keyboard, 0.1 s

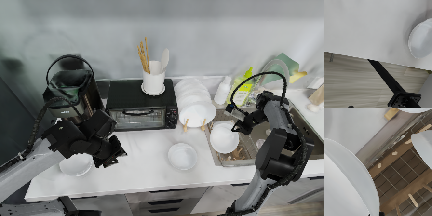R 372 661 481, -33 92 21, 62 5 78, 5. L -133 591 293, 41 89 18, 77 -45 46, 40. Camera 813, 3 73 68, 100 -3 0

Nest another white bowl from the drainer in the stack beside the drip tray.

R> a28 f4 s8 k3 e2 j1 x5 L> d3 f4 w1
